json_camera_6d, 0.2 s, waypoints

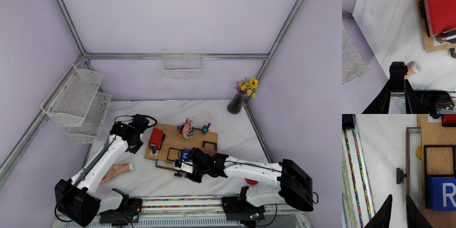R 84 315 793, -47 48 74, 21 -76 62, 25. L -211 153 761, -32 30 90, 77 63 6, 27. Camera 883, 1 -63 -77
{"right": {"position": [0.084, 0.315, 0.793], "rotation": [-0.860, -0.443, -0.254, 0.205, -0.756, 0.622], "gripper": 0.025}, "left": {"position": [-0.211, 0.153, 0.761], "rotation": [0.554, -0.711, 0.434, 0.771, 0.635, 0.056], "gripper": 0.027}}

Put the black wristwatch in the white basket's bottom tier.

{"right": {"position": [0.084, 0.316, 0.794], "rotation": [-0.858, -0.442, -0.261, 0.201, -0.757, 0.622], "gripper": 0.025}, "left": {"position": [-0.243, 0.109, 0.767], "rotation": [0.468, -0.782, 0.411, 0.779, 0.585, 0.227], "gripper": 0.021}}
